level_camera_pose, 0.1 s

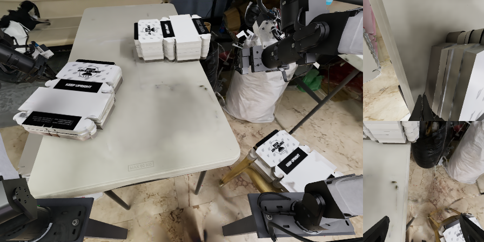R 220 306 441, -14 72 67, 98 0 21, 91. L -477 437 514, 53 82 21, 84 -54 0, 0. Camera 460, 1 81 59, 100 -2 0
R555576360486572567598500521091 L381609379553582521584446500000

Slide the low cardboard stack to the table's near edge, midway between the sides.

L381609379552582522584446500000
